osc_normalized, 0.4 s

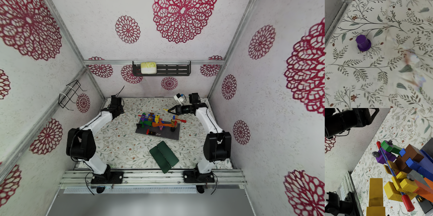R 360 -117 273, 14 93 -33, 53 -35 -77, 14. L 461 316 173, 65 38 -66, 35 -92 -19, 53. Camera -118 -61 887, 64 -1 -77, -1 -100 0

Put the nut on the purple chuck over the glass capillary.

[0.000, 0.000, 0.000, 0.000, 0.000, 0.000, 1.00, 0.159, 0.147, -0.184, -0.117, -0.018, 0.263, -0.24]
